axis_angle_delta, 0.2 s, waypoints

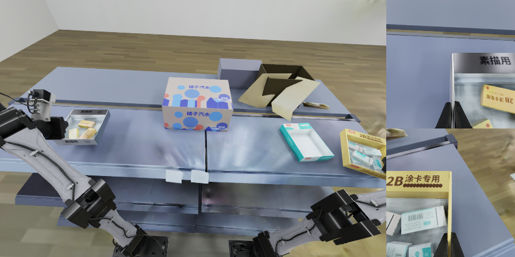R 224 -610 385, 77 -28 -58, -36 -93 -3, 4. L 282 492 418, 80 6 -59, 8 -100 0, 5. Camera -108 47 844, 69 0 -73, 4 -100 3

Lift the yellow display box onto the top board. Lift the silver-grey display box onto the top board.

right position: 0.4 0.1 1.1; rotation: -0.55 -0.64 0.53 3.1; gripper: 0.0
left position: -0.1 0.1 -0.2; rotation: -0.26 0.78 0.57 0.6; gripper: 0.2
